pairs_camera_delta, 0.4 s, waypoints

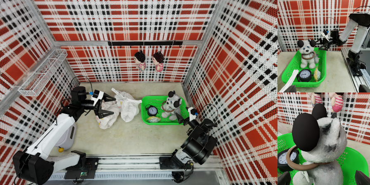R 319 138 831, -47 -65 60, 88 -39 27, 91. L -149 76 647, 100 6 7, 1 75 -66, 91. Camera 887, 0 -64 -77

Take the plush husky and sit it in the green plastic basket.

R: position x=-3 y=+9 z=+4 rotation rx=-2.7 ry=-2.2 rz=+1.3 grip=+1 | L: position x=+0 y=+0 z=+0 rotation rx=+0.1 ry=+0.1 rz=-0.2 grip=+1
